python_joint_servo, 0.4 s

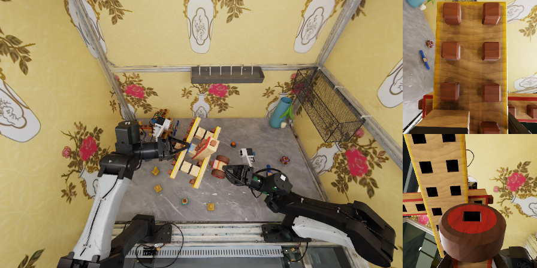R joints 47 60 17 64 -26 84, 162 -19 320, 24 92 32, 35 23 -91, 30. L joints -7 56 71 -43 69 -38, 197 124 411, 21 -96 -17, -39 -24 89, 63. Camera -141 58 882, 65 1 -76, 0 -100 -2
right.servo_j([0.827, 1.047, 0.302, 1.117, -0.455, 1.460])
right.gripper.move(0.030)
left.servo_j([-0.119, 0.984, 1.242, -0.746, 1.202, -0.662])
left.gripper.move(0.063)

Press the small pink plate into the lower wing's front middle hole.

right.servo_j([0.860, 1.091, 0.351, 1.147, -0.401, 1.455])
right.gripper.move(0.000)
left.servo_j([-0.118, 0.983, 1.228, -0.736, 1.188, -0.679])
left.gripper.move(0.022)
